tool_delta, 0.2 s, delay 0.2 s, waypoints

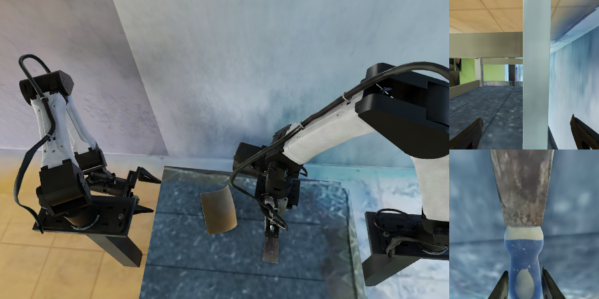R 92 773 342, 1 100 0, -98 1 20, 33. L -262 890 430, 93 34 -12, 13 0 99, 92. Camera 1119, -4 83 55, 100 5 0

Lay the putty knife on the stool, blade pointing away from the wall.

R499499500501500500527 L500500500500500500499
